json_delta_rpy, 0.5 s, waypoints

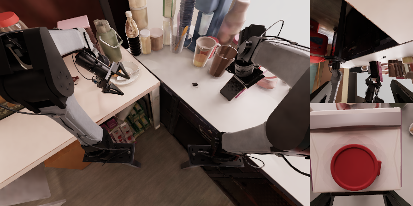R 306 -357 136, 31 -51 -80, -86 -51 -1, 75. L 264 164 135, -11 -70 -71, 99 -14 -1, 91. Camera -79 2 558, 51 5 -86, 3 -100 -4

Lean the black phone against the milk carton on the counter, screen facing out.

{"right": {"position": {"x": 0.3, "y": 0.1, "z": -0.1}, "rotation": {"roll": -0.1, "pitch": 0.1, "yaw": 0.3}, "grip": 0.99}, "left": {"position": {"x": -0.1, "y": -0.1, "z": -0.1}, "rotation": {"roll": -0.1, "pitch": 0.0, "yaw": 0.1}, "grip": 1.00}}
